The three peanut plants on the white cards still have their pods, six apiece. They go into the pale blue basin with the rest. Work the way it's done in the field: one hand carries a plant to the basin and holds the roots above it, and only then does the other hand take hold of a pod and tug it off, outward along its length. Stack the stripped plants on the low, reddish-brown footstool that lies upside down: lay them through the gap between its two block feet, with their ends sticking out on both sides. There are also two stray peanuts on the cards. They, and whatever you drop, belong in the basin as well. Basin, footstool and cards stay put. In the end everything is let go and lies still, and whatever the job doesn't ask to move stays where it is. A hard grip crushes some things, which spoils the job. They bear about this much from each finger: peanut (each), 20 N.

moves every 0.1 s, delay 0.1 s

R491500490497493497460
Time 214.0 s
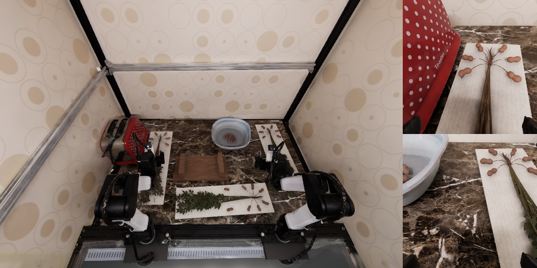C551 R589708381503548588600497498095 L426700381477541588597511520095

R483501480495486494460
R468500461490472488460
R454502447486461484479
R443506437482453481489
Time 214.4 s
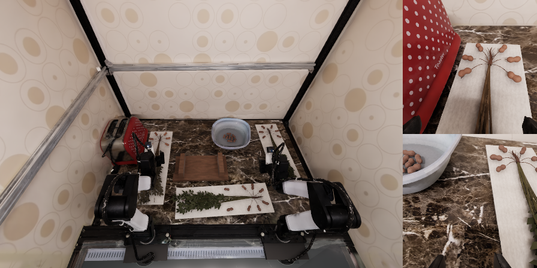C551 R585706375495552586599491511041 L426700381477541588597511520095

R440515430479449479500
R441523423475448477500
R444522422474448477500
R447514423476449477500
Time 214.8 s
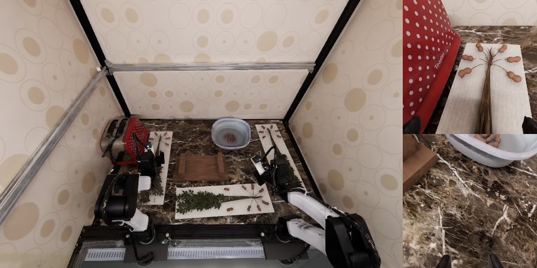C551 R567706356469567567579478558035 L426700381477541588597511520095

R450510424478450477500
R454509422478451477500
R458508424478452477500
R463508428479455476500
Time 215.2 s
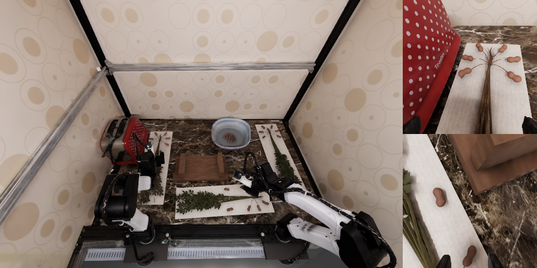C551 R548707335458585532531480593035 L426700381477541588597511520095

R467507431481457476500
R478504446486466481500
R488503460489476485500
R500501477493487491500
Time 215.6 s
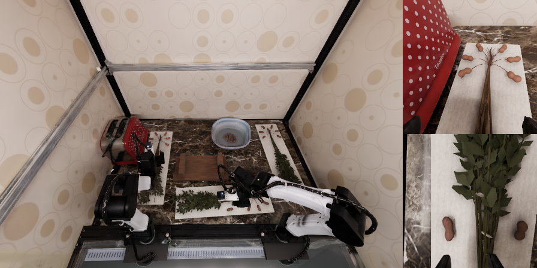C551 R534709316470595500485495599035 L426700381477541588597511520095

R504500487495493494500
R505499491497496496500
R503498493498497497500
R501498495498497498500
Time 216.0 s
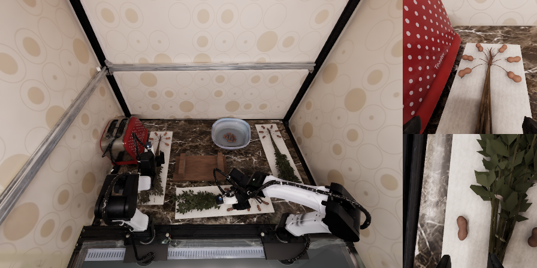C551 R535710313475597496479499598035 L426700381477541588597511520095

R501498496498497498500
R501498497
R501500497
R501500497
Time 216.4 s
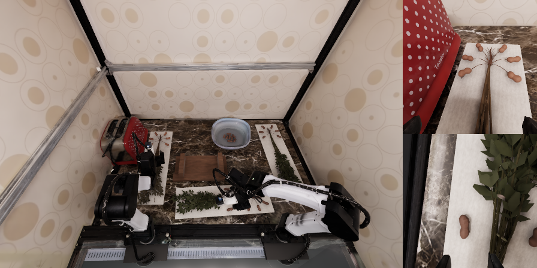C551 R535709312476597494477500597035 L426700381477541588597511520095

R500500498
hold
hold
R498500499
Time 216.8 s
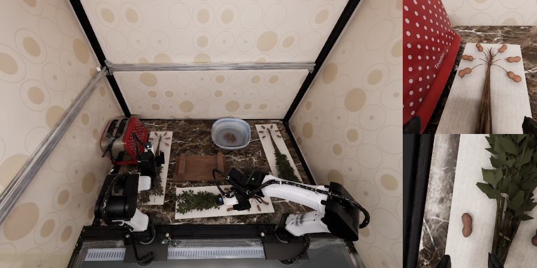C551 R535709312477597493476501597035 L426700381477541588597511520095

hold
hold
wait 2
R497510499
R494519497500499501500
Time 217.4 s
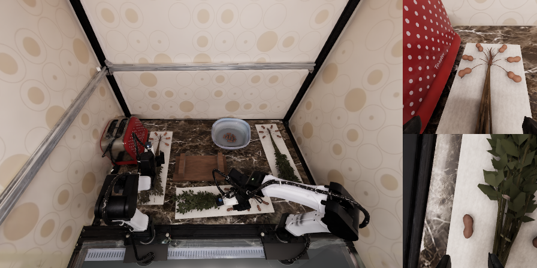C551 R535709312477597493476501597035 L426700381477541588597511520095

R495529497
R498535497
R499531499
R498526501
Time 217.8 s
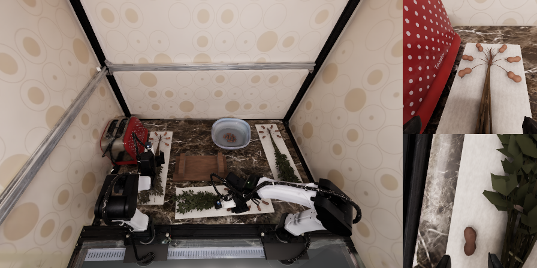C551 R534717310478597492474503597035 L426700381477541588597511520095

R497516501
R498509501
R500504500
R502504499
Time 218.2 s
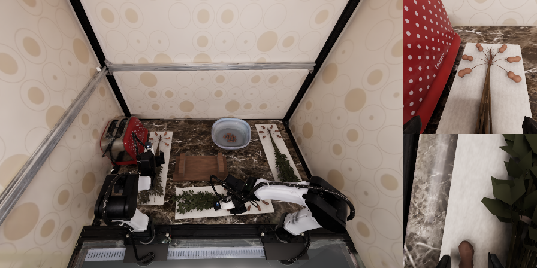C551 R533721311476597493474501597035 L426700381477541588597511520095

R504504498
R504504497
R504504497
R503503498
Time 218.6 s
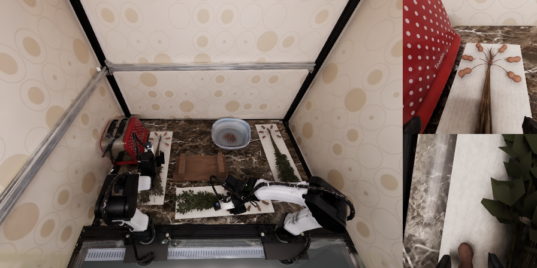C551 R533722311476597493474501597035 L426700381477541588597511520095

hold
hold
hold
hold
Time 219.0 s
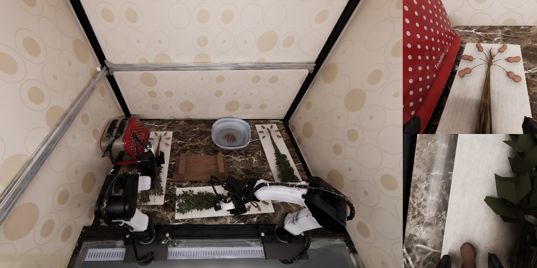C551 R533722311476597493475501597035 L426700381477541588597511520095

R500499500500500500495
R500499499500500500495
R499499499500500500494
R499499499500499500494
R499500500501500500494
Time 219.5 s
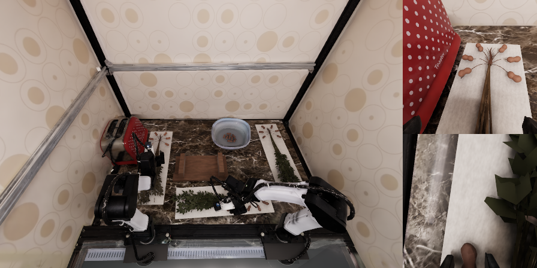C551 R533722310476597493475501597028 L426700381477541588597511520095

R499499500501500500494
R500499500501500500494
R500499501501500500494
R500499501501500500494
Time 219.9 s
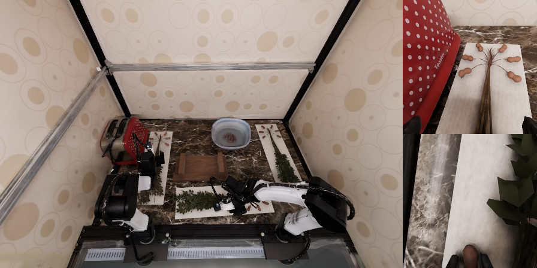C551 R533722310476597492475501597019 L426700381477541588597511520095

R500499501501500500494
R500499502501500500494
R500499502501500500495
R501488503
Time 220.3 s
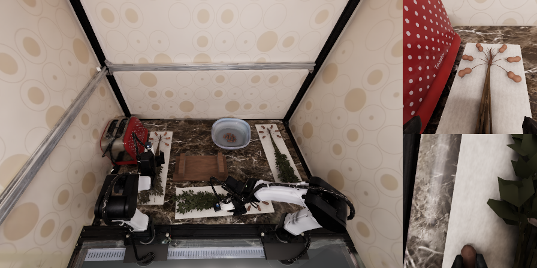C551 R533722310476597492475501597012 L426700381477541588597511520095

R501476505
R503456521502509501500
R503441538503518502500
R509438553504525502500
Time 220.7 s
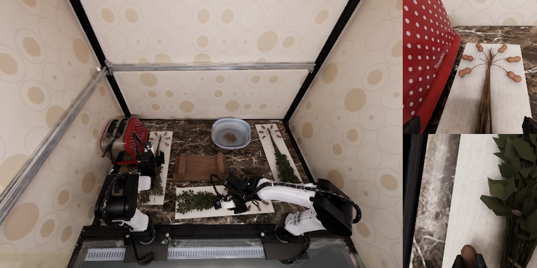C551 R532715313474596495478499598010 L426700381477541588597511520095

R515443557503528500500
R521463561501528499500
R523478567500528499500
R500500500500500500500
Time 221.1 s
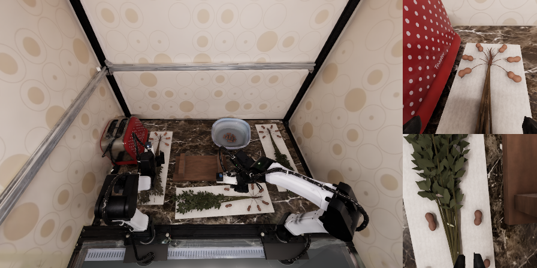C551 R535696333469595510508492599009 L426700381477541588597511520095

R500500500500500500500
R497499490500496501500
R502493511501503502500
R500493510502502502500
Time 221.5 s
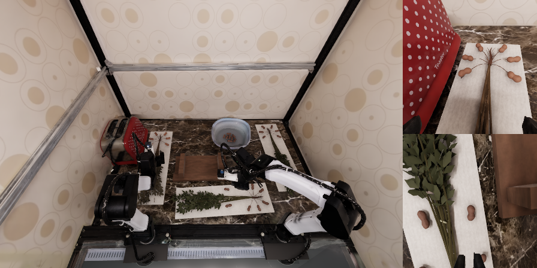C551 R536697334471595510511493599009 L426700381477541588597511520095

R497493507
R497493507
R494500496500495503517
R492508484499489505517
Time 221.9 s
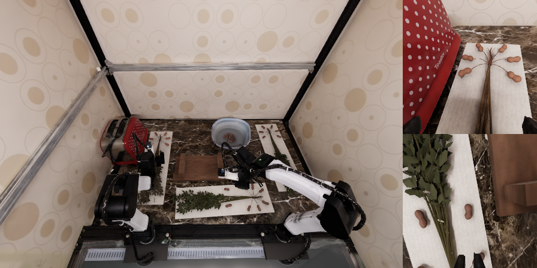C551 R536697335471595510512493599013 L426700381477541588597511520095

R488522463496479508510
R485535444493471510500
R484531447493472510500
R484521461495478510500
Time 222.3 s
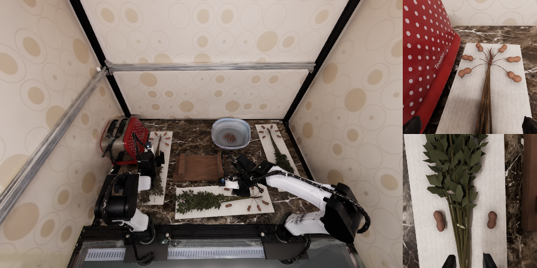C551 R535704324466594500495499600026 L426700381477541588597511520095

R486507481499486509500
R490502490500491507500
R494500494500495505500
R497501495499496503500
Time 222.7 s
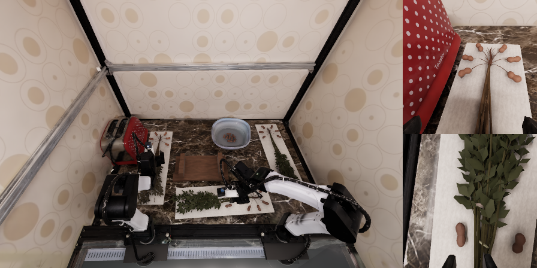C551 R532708318460592493482500598026 L426700381477541588597511520095

R499502494499497502500
R500502494498497501500
R500502495
R500501496
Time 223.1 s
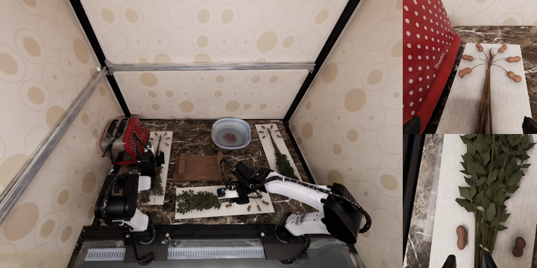C551 R531708318459591492480500598026 L426700381477541588597511520095

R500502497
R501501498
hold
hold
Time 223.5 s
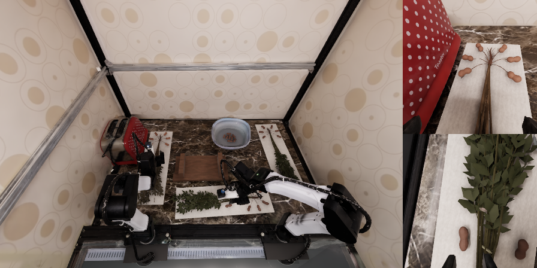C551 R531708317458590491479500598026 L426700381477541588597511520095

hold
R501508497502500491500
R502516494503499484500
R504522495505500477500
R506523501506502473500
R505523507507504480500
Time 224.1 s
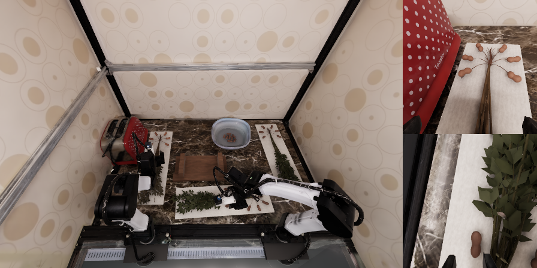C551 R531713312472595489473503596026 L426700381477541588597511520095

R505524509506505488500
R506523510505506494500
R504523509504505496500
R503517508503504497500
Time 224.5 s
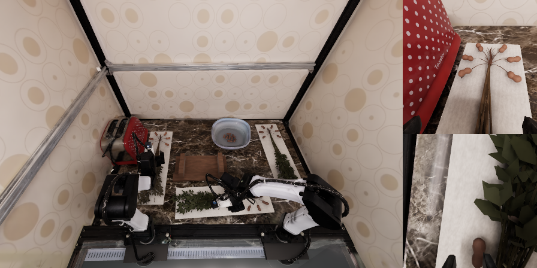C551 R532719312483598492474503596026 L426700381477541588597511520095

R501511508503504498500
R502509506502503498500
R504508504501503497500
R504506504501503497500
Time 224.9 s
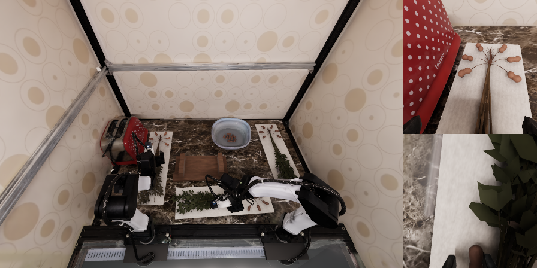C551 R531721313483598494475501597026 L426700381477541588597511520095

R504505504501503497500
R504504504501503498500
R503503503501502498500
R502501502
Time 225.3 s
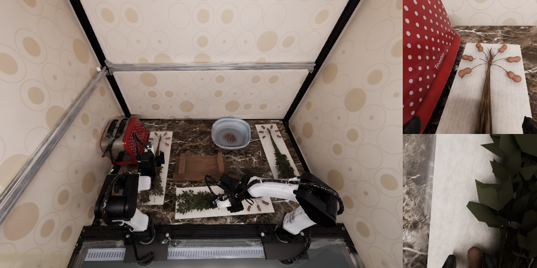C551 R532723314484599495476501597026 L426700381477541588597511520095

hold
hold
hold
hold
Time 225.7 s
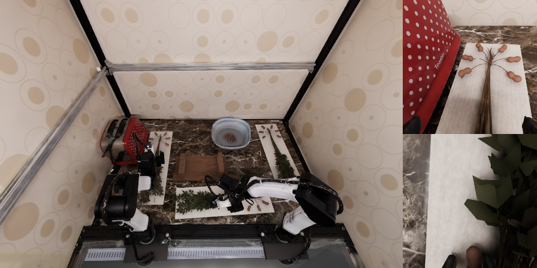C551 R532723314485599496477501597026 L426700381477541588597511520095

R499499501500500500495
R498499502500500500495
R498499503500500500494
R497499504500500501494
R497498504500500501494
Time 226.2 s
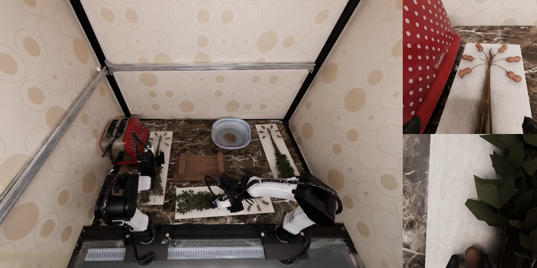C551 R532723314486599495477501597019 L426700381477541588597511520095

R496497504500500501494
R496497503500499501494
R496497503500499501495
R497497502
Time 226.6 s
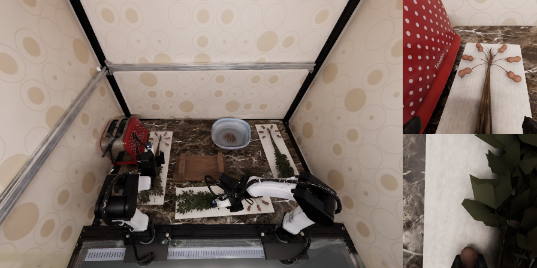C551 R532724314486599495477501597012 L426700381477541588597511520095

R497497502
R498498501
R499499500500499501507
hold
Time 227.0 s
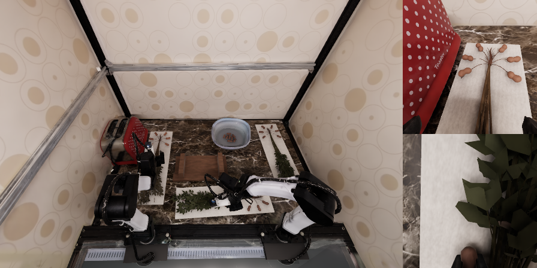C551 R531723315485599496477501597012 L426700381477541588597511520095

hold
hold
R500489500
R501478502
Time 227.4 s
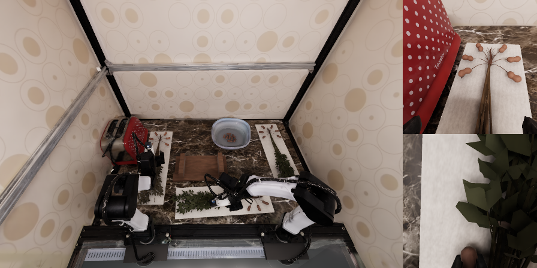C551 R531723315485599496477501597012 L426700381477541588597511520095

R502457518502509502500
R505441532504517505500
R509436545506524505500
R514440549505527504500
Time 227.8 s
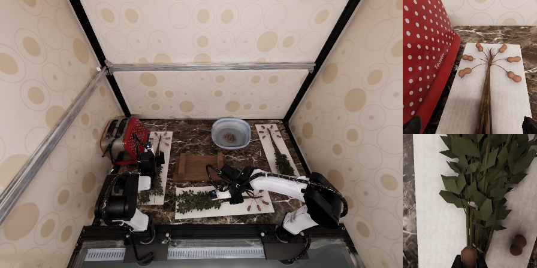C551 R531710323481598500486498599012 L426700381477541588597511520095

R520459555503529502500
R523474561503529502500
R524490569503529502500
R522499574504529502500
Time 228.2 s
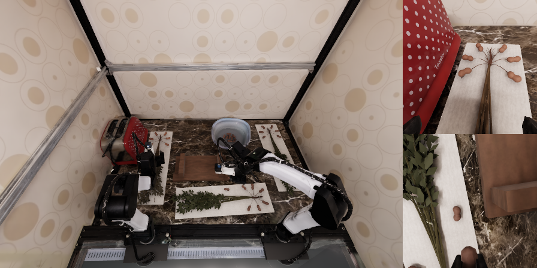C551 R536696343476596511516493598012 L426700381477541588597511520095

R520501579505529503500
R517498584508529505500
R515495587509529506500
R515494588510530506500
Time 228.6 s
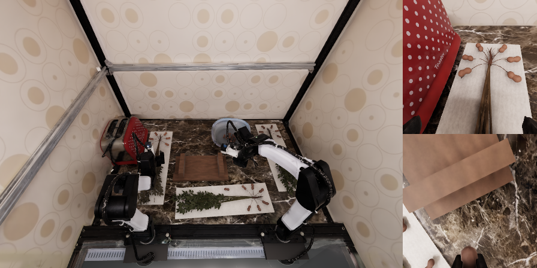C551 R543697367478596519544492589012 L426700381477541588597511520095

R516495588509530506500
R517496588509531506500
R518498587509531505500
R518499585509532505500
